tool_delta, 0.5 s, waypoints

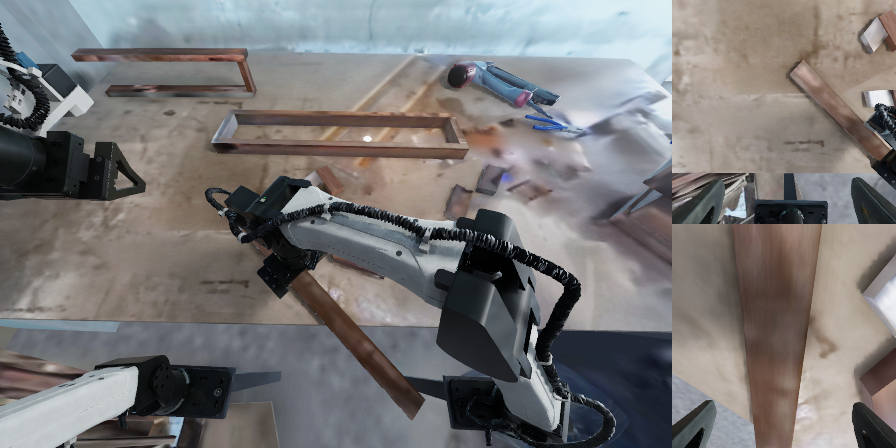R -81 497 181, -2 100 3, 70 0 72, 94. L -322 253 215, 1 91 42, 100 0 -1, 90. Camera 560, -1 86 51, 100 1 0

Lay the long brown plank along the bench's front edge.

R492497514500494498500 L525477501500508503501
